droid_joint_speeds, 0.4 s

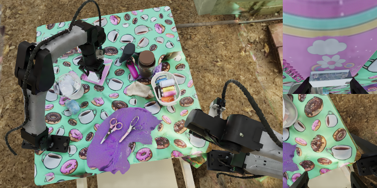R joints 69 67 59 -75 11 86, 100 -228 139, 23 3 -97, -28 -95 -9, 67. L joints -22 132 105 -83 7 -8, 325 246 22, -36 1 -93, -20 -98 7, 61. Camera -17 -24 810, 33 4 -94, 10 -99 -1

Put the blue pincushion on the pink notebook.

[0.00, 0.00, 0.00, 0.00, 0.00, 0.00, 0.28, -0.01, -0.07, 0.16, -0.22, 0.00, 0.01, 0.23]
